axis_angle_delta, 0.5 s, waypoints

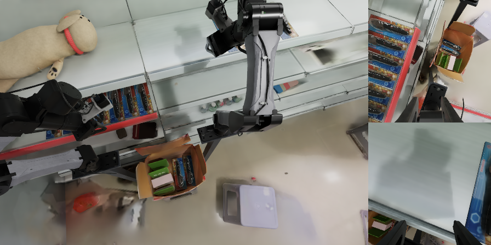R 213 -293 359, 60 19 -78, 36 -93 4, 61. L 55 162 271, 15 -40 -90, -94 -34 0, 30. Camera -233 -52 816, 37 -10 -92, -27 -96 0

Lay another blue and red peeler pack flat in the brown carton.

right position: 3.5 -6.5 1.5; rotation: 0.14 -0.10 -0.99 14.0; gripper: 6.2
left position: 0.0 0.0 0.0; gripper: 3.0
